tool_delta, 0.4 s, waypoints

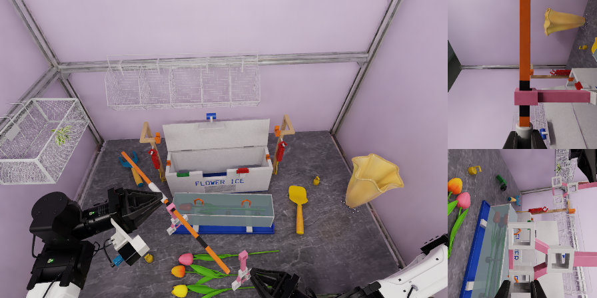R 68 588 133, -77 21 60, -4 -96 29, 20. L -152 458 260, 92 -1 38, 0 100 2, 14. Camera 809, -1 74 67, 100 1 0

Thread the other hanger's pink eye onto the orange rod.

R532532465479514480480 L500500500500500500486
